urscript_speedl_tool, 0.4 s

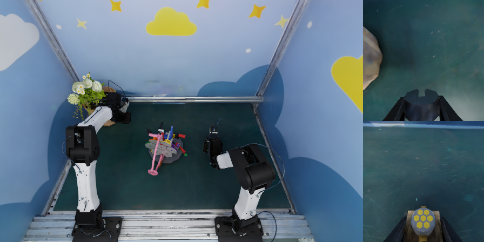R 176 840 543, 8 55 83, 100 -4 -7, 38. L -336 810 673, 6 89 46, 99 1 -14, 42. Camera 889, 0 77 63, 100 0 0

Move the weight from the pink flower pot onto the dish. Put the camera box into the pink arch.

speedl(in_tool([-0.012, -0.019, -0.100, 0.11, -0.96, -0.20]), a=5) # right
rq_move(255) # right
speedl(in_tool([0.011, 0.173, -0.123, -0.04, 0.01, 0.08]), a=5) # left
rq_move(255) # left
